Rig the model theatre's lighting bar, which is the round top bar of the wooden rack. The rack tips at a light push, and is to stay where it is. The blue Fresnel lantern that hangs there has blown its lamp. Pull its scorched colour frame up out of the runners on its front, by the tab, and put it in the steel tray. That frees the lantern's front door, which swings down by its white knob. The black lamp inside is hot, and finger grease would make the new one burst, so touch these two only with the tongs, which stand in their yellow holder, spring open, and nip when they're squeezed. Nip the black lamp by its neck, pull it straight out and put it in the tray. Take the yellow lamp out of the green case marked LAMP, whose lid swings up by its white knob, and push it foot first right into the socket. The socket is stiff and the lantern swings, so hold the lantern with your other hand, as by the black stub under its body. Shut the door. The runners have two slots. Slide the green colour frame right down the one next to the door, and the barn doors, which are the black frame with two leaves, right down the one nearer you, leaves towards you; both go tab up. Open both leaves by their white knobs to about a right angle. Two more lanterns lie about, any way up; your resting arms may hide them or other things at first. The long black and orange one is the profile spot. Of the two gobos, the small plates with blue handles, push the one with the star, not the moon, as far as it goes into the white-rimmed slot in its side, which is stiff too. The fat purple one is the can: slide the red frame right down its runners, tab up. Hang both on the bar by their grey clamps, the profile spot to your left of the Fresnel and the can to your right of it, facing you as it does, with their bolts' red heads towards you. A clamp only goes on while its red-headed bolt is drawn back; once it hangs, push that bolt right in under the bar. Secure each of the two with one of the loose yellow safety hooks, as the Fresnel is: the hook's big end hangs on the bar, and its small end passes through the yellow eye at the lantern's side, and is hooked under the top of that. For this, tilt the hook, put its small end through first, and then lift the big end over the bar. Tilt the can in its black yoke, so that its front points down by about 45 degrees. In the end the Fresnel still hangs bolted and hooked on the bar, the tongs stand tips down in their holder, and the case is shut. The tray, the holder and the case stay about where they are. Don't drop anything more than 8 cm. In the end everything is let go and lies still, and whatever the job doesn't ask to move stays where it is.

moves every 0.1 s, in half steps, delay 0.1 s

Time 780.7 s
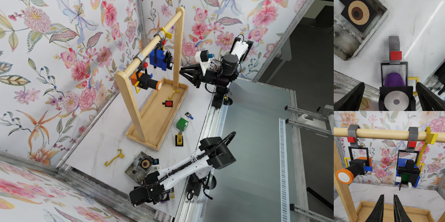C556 R518611379405498532532496595019 L490703272499598518599498514090

R510532565492514498500
R510520551493510500500
R507516543493508500500
R504510538493508500500
R503510537494506502500
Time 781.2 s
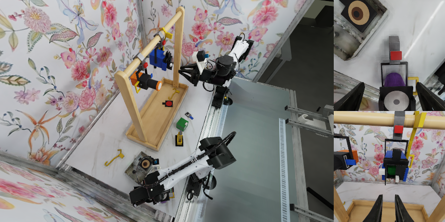C556 R518616387407500537537497593021 L490703272499598518599498514090

R503510534494506502500
R506506527494504502500
R503498522492502503500
R499496520493502504500
R496496522493502504500
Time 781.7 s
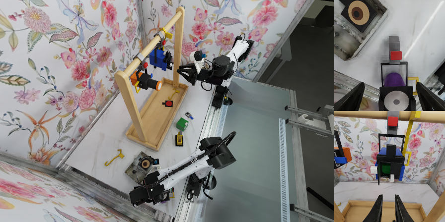C556 R516618390408501539539496592021 L490703272499598518599498514090

R496496519493502504500
R501494516493500504500
R505494511493500504500
R507494510495500503500
R508494512495502503500
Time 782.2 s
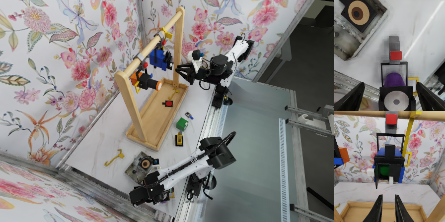C556 R515618391408501539539496592021 L490703272499598518599498514090

R508494512493502504500
R508494512493502504500
R509494513495502503500
R508494512495502503500
R509494513493502504500
R509494513493502504500
R509494513495502503500
R509494513495502503500
R509494513493504504500
R509494513493504504500
R509494513493504504500
R509494513495502503500
R509494513493502504500
R508494512495502503500
R508494512495502503500
R508494512495502503500
R508494512495502503500
R508494512495502503500
R508494512493502504500
R507494510495502503500
R504496507
R502498503
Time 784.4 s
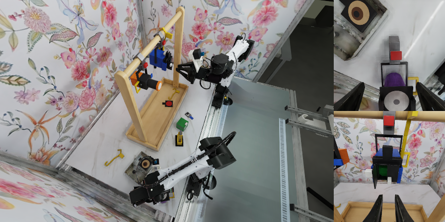C556 R515617392408501538538498592021 L490703272499598518599498514090

R502498503
R491492508
R481488511
R479486509
R479484502
R479488494
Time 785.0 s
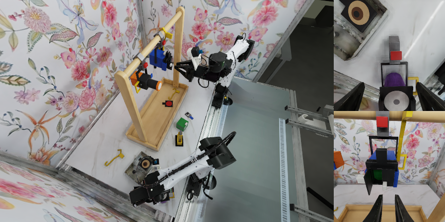C556 R513616395409500541541499591021 L490703272499598518599498514090

R478492496
R478496496
R479498497
R479498497
R481498496
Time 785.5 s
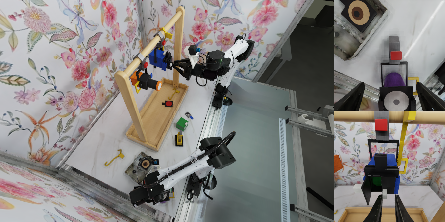C556 R510615396409500541541499591021 L490703272499598518599498514090

R484498494
R488498493
R493498493
R493498493
R493498493
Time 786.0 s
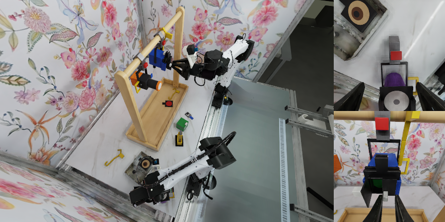C556 R509615396408501540540499592021 L490703272499598518599498514090

R493498493
R493498493
R494498494
R497500495
R498500497
R499500498500502500485
R499500498500502500485
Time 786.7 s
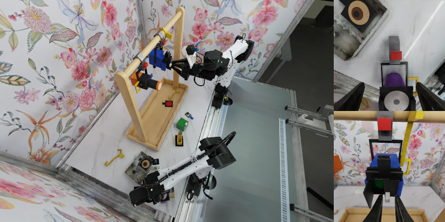C556 R508615395408501540540499592013 L490703272499598518599498514090

R499498498500500500494
hold
hold
hold
hold
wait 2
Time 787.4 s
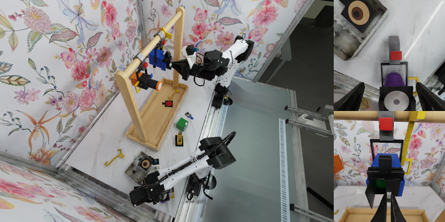C556 R508615395408501539539499592007 L490703272499598518599498514090

hold
R502500499498490501500
R503500501498480501500
R506502501500468500500
R511502502500458500500
R512502499500452500500
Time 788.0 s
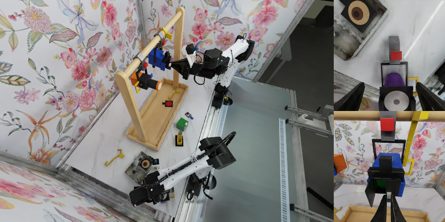C556 R508615396405501532532499595007 L490703272499598518599498514090

R511504495500448500500
R509508489499446498500
R509508484499446498500
R509510482499446498500
R511510481500446500500
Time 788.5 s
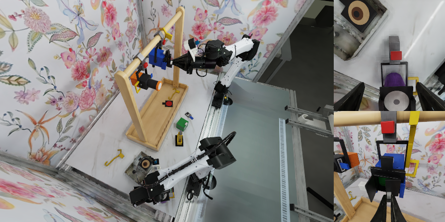C556 R509614398400502504504500600007 L490703272499598518599498514090

R513510479500446500500
R513510479500448500500
R516510480500448500500
R516510480500448500500
R516512480500450500500
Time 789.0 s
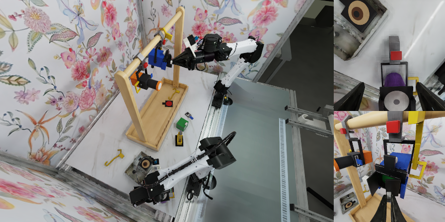C556 R509614399404502474474501596007 L490703272499598518599498514090

R515512483501450497500
R515512483499450498500
R514512486499450498500
R514512486499450498500
R512512485501450497500
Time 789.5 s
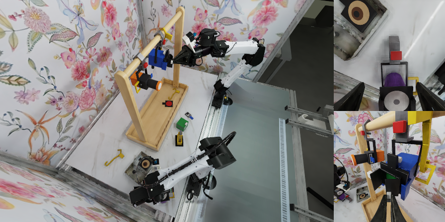C556 R510614400413501451451502587007 L490703272499598518599498514090

R513512487501448497500
R513512487501448497500
R512510489501446497500
R513510491501446497500
R512510492499446498500
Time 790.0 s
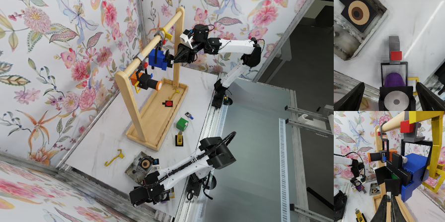C556 R510614400433501426426503567007 L490703272499598518599498514090

R511510495499448498500
R511510498499452498500
R511508498499456496500
R509508499499464496500
R507508500499470496500
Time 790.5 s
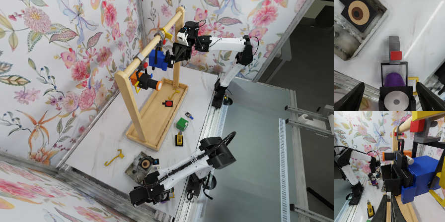C556 R510614400458500409409503542007 L490703272499598518599498514090

R506510501499482496500
R506510501499490496500
R503510501
R501510502
R501510502
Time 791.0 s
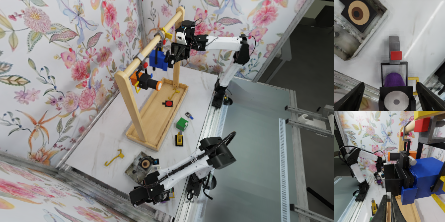C556 R511614400464500407407503536007 L490703272499598518599498514090

R501510502
R501510502
R501510502
R501510502
R501510502
R500510500
R500510500
R499510498
R499508498
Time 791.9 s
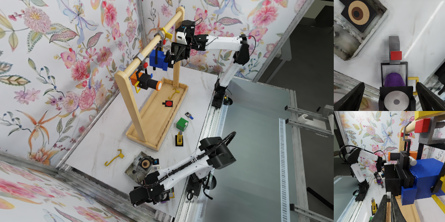C556 R511614400465500406406502535007 L490703272499598518599498514090

R499508498
R499508498
R499508498
R499508498
R499508498
R499508498
R499508498
R499506498
R499506498
R499506498
R499506498
R499506498 L502512503500498500500
R497506499 L506524506503498501500
R497506499 L509536506
R497506499 L511542509506496501500
R497506499 L508542509507496503500
R497506499 L506538508507496503500
R498506501 L503530508507496503500
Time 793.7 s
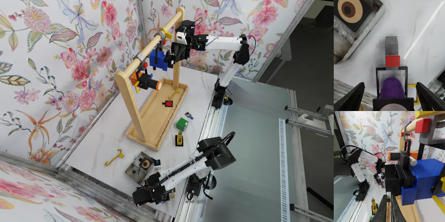C556 R511614400465500406406502535007 L492709273499598519599498515090

R498506501 L501526509507498503500
R498506501 L501524509506498501500
R497506499 L502522511
R497506499 L504522509
R498506501 L505522511
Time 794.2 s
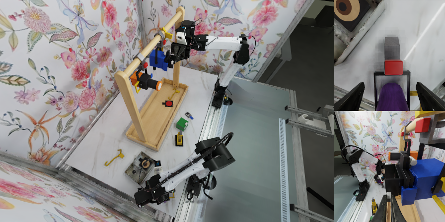C556 R511614400465500406406502535007 L492713273498598520599499516090

R498504501 L505522511
R498504501 L503522512
R497504499 L503516512
R497504499 L503512512
R498504501 L505510511
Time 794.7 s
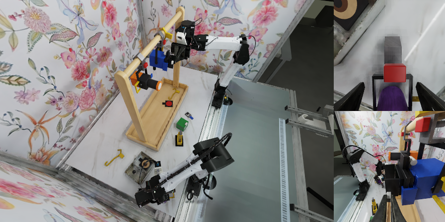C556 R511614400465500406406502535007 L492715273497598520599499517090

R498504501 L507508510
R498504501 L508508512
R498504501 L508508512
R498504501 L508508512
R497504499 L508508512
L508508512
L507506510
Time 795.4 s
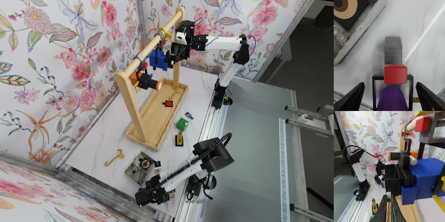C556 R511614400465500406406503535007 L492716273498598521599499517090

L502504506
L501502504
hold
hold
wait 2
L500500500500500500462
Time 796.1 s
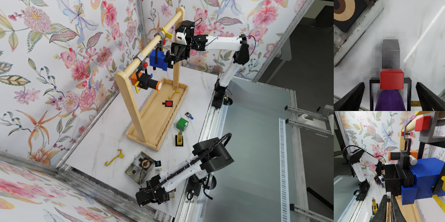C556 R511614400465500406406503535007 L493716274498598522598498518090

L500500500500500500462
L500500500500500500480
L500500500500500500489
L500500500500500500489
L500500500500500500489
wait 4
R500500500500500500517 L500476500
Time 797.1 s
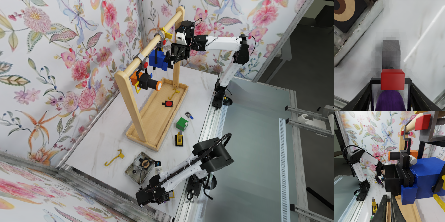C556 R511614400465500406406503535007 L493716274498598522598498517064

R500500500500500500517 L500454500
R503490505500510507511 L500424500
R513466508504520521500 L493400497
R520452516507532529500 L493394500496502508490
R527436523512538535500 L498402504496504508490
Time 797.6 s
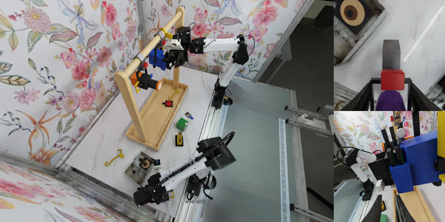C556 R509624401460504409411521540023 L491705274496598521598500517064

R536432536513542537500 L501418509491506511490
R538436547512544535500 L495426511487508516490
R542448549514544532500 L482420509479510526490
R546454547516542528500 L467410505473510535490
R546464547521538524500 L455402501470508542490
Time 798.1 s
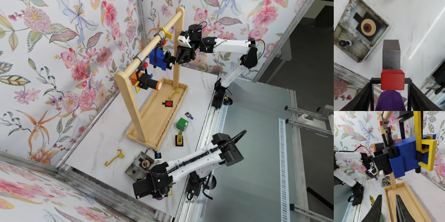C556 R515622409438506422424518562023 L489692278487598516599512509064

R544476548526534521500 L448400498471506546490
R533478535524524522500 L457422490477502537490
R533486535528524517500 L453420491478500539490
R538492542531526513500 L444414492478500543490
R537484538530522516500 L442414493480500545490
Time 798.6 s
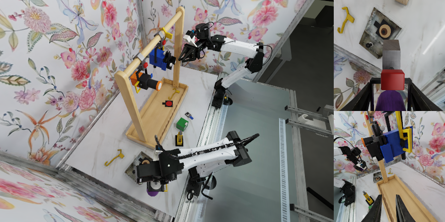C556 R521627419425516436438518577023 L484681281471595508596529501064

R541484540533522517500 L435402493481498551490
R542486542534520516500 L433394494483498554490
R538482539534518516500 L436398494484498552490
R540482538535516513500 L435386496486496558490
R541484540537516512500 L434378498487496559490
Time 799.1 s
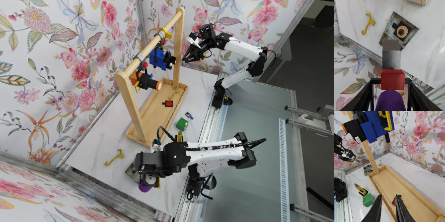C556 R527634427419527448451518585023 L478672283455589504589545497064

R538476539538514513500 L438380498488494558490
R539478541537512512500 L437368499491494562490
R541480543537510509500 L440362499493494565490
R537482540537510509500 L444362499493494562490
R534488540536506507500 L449352503496494565490
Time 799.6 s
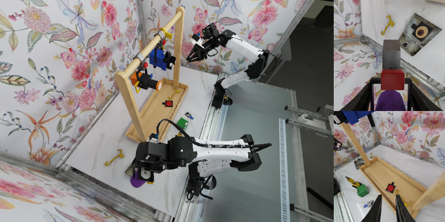C556 R534640437417539461465517592024 L471660286438578503578562494064

R534490540535504506500 L453344505498494566490
R531486542535504506500 L457346504500494565490
R524486537533500507500 L463338506502494568490
R523484530533498507500 L467332508503494570490
R514474522532496512500 L473354503504492560490
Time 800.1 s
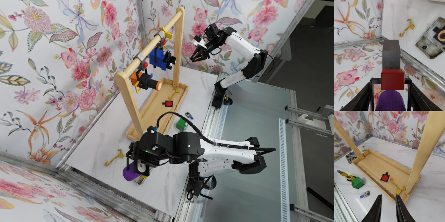C556 R542647446419549468474519595024 L466645291422562506562578494064

R511472519532496512500 L477350501504492560490
R509468518533494514500 L482344502507492560490
R508470523532496512500 L487328506508494567490
R503466519532494515500 L491342501507494560490
R501466516532494515500 L496338501508494562490
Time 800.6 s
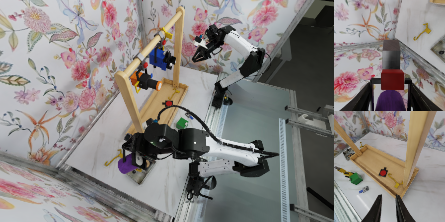C556 R544650449421553470476519595024 L464635295414550509550586495064

R499462513530494516500 L502334503511494563490
R496460512531496518500 L503352501509494557490
R493460512531496518500 L508338502512494562490
R493458512531496518500 L512328499515494562490
R493458512531494518500 L512342497513494559490
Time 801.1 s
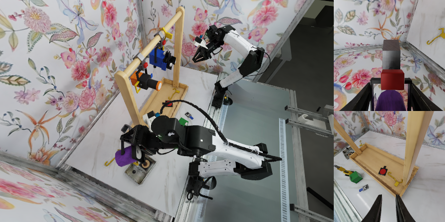C556 R545650449421554470476519595024 L464624298408538513538593498064

R492458510529494519500 L519332497517496561490
R492458510529494519500 L528330498518496563490
R492458510529496519500 L527344497516496557490
R492458510529496519500 L532332498518496560490
R492458510529496519500 L528354488517492554490
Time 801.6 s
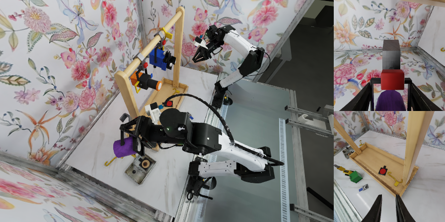C556 R545650449421554469476519595024 L466611302404522518523597502064

R492458510529496519500 L535342491519494557490
R492458510529496519500 L533360485517494551490
R492460510528496517500 L542342487521496556490
R494470509521496513500 L539356483520494552490
R494484506513498508500 L547346488522496555490
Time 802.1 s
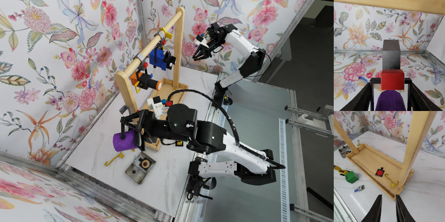C556 R545646450419552474474509596024 L468603304403513521515599506064

R496494505506498506500 L542362484519494550490
R496496505505498504500 L548348489522498555490
R498496504 L542362484521496549490
R498496504 L549346491524498554490
R498496504 L546360486523496549490
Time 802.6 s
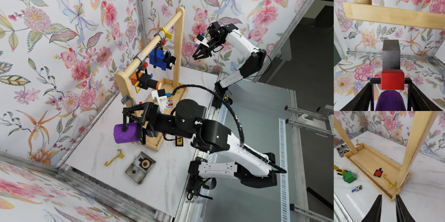C556 R545646450418552475473505596024 L470595307403503525506599511064

R497496502 L544350502524502551490
R497496502 L541346511526506550490
R497496502 L538358503526504545490
R497496502 L538364496524502544490
R497496502 L540368502528504542490
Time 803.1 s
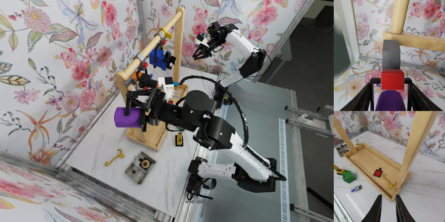C556 R545645450418552475473505596024 L474583314406491533496599517064

R497496502 L545358518529510543490
R497496502 L547364505529506543490
L548356504532508544490
L543376486530502538490
L552366499534508540490
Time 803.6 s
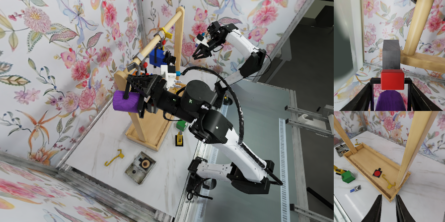C556 R544645451418552475473504596024 L475575324411482543492597523064

L558362507535512542490
L563352518538516542490
L567350518541518540490
L569354514544518538490
L569360507545516535490
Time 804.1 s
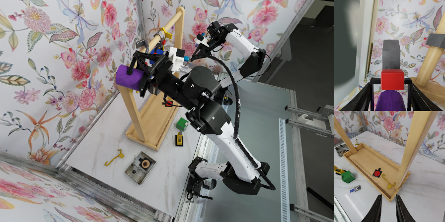C556 R544645451418552475473504596024 L481564338422471556489594532064

L570364504546516532490
L572368503547516531490
L569372499548518528490
L573378497550518524490
L574380496550518522490
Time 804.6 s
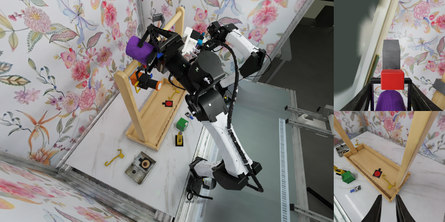C556 R544645451418551475473504596024 L489555351435461565489590543064

L577386492548520518490
L576390488549520516490
L574394484549520513490
L575396483550520510490
L574402482550520507490
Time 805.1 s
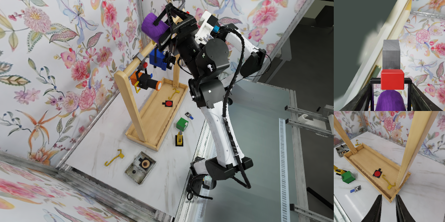C556 R544645451418551475473504596024 L502547365450452572496584554064

L573406480549520506490
L572410478548522504490
L573414476549522501490
L572418474547522498490
L572422474547522495490
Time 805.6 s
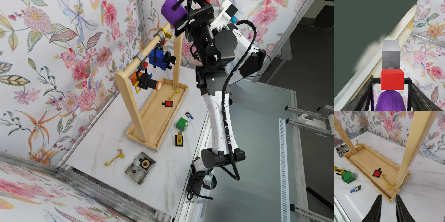C556 R544645451418551475473504596024 L520543379467444576509578562064

L545424460543512496490
L538434463543510493490
L538440470541512489490
L547442476542516487490
L544454490539516483490
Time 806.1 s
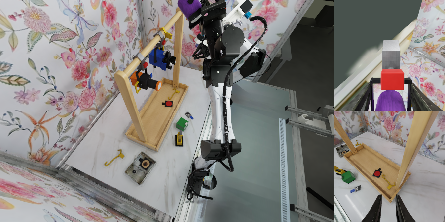C556 R544645451418551475473504596024 L533542387476439576521573565064

L531464496538512477490
L518466491535508477490
L504472492534504475490
L494476492534502472490
L488480493535500469490
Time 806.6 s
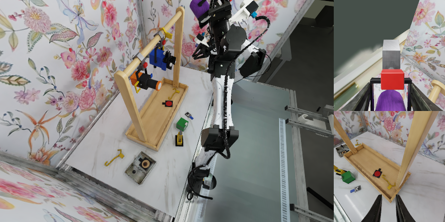C556 R544645451418551475473504596024 L542549401477440577534569564064

L484468477533498473490
L478474478532496472490
L471478478533494471490
L467484486534494468490
L469478479532494472490
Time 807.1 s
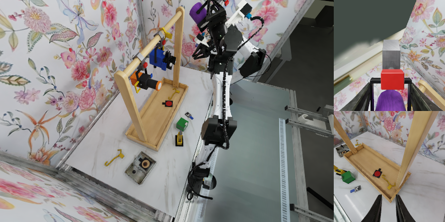C556 R544645451418551475473504596024 L542558411470442576542563565064

L467490483530492470490
L463494484531492467490
L458500487533490463490
L461492481530490470490
L456502484529488468490
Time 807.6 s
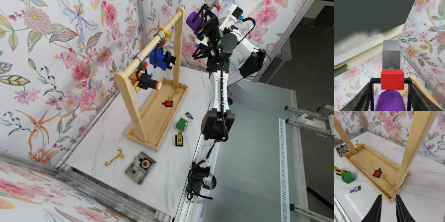C556 R544645451418551475473504596024 L538568420459446574548556568064

L449506481533486466490
L442512481535484462490
L452498475532486469490
L450508476531486467490
L445512475534484465490
